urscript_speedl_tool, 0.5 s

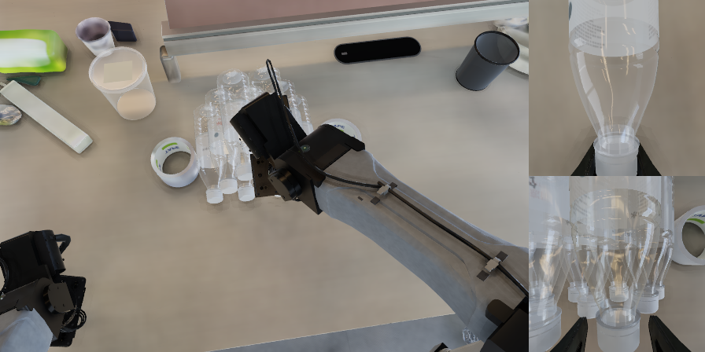R 30 580 265, -5 91 42, 99 -1 14, 56. L -352 677 43, -41 91 1, 4 1 100, 30. Camera 700, 0 91 40, 100 0 0

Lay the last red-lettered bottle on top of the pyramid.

speedl(in_tool([0.038, -0.004, -0.100, 0.07, 0.10, 0.01]), a=5) # right
rq_move(100) # right
speedl(in_tool([0.039, 0.030, -0.089, -0.13, 0.07, -0.05]), a=5) # left
rq_move(213) # left
